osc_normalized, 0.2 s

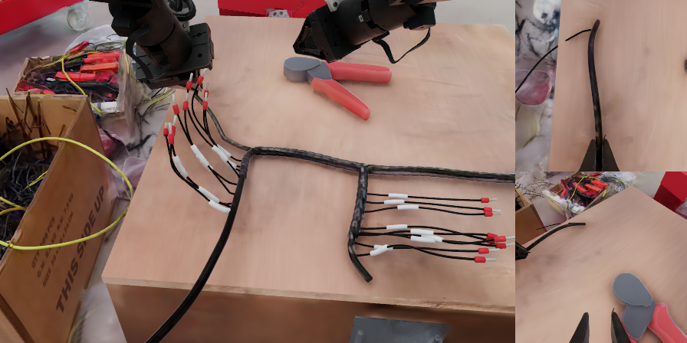R 561 -21 88, 56 57 -60, 73 -69 4, 17. L 537 138 35, 51 -21 -83, -1 -97 24, 4. Camera -38 25 379, 74 3 -67, 4 -100 0

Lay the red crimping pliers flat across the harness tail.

[-0.026, -0.092, -0.053, -0.021, 0.056, -0.055, 0.29, -0.012, -0.022, -0.025, -0.012, 0.008, -0.061, 1.00]
